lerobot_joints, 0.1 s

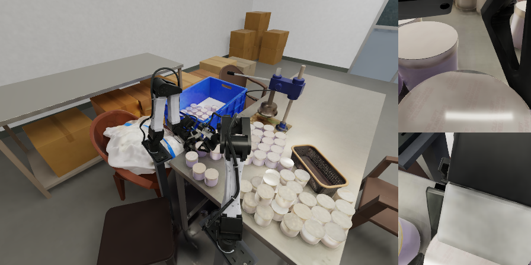R joints 50 122 84 -31 -45 -61, 208 127 66, -37 66 -65, 87 49 -1, 66. L joints -3 104 11 38 68 51, 204 134 19, 17 -93 -31, -98 -19 3, 64. Camera -232 -451 732, 46 63 -62, 81 -59 0
{"right_j1.pos": 49.6, "right_j2.pos": 122.1, "right_j3.pos": 84.2, "right_j4.pos": -31.1, "right_j5.pos": -44.9, "right_j6.pos": -60.9, "right_grip.pos": 72, "left_j1.pos": -2.7, "left_j2.pos": 104.3, "left_j3.pos": 10.9, "left_j4.pos": 38.1, "left_j5.pos": 67.9, "left_j6.pos": 51.5, "left_grip.pos": 69}

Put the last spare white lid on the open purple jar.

{"right_j1.pos": 50.4, "right_j2.pos": 124.0, "right_j3.pos": 83.2, "right_j4.pos": -29.4, "right_j5.pos": -44.6, "right_j6.pos": -60.9, "right_grip.pos": 67, "left_j1.pos": -3.1, "left_j2.pos": 104.3, "left_j3.pos": 10.9, "left_j4.pos": 38.3, "left_j5.pos": 68.2, "left_j6.pos": 51.4, "left_grip.pos": 63}
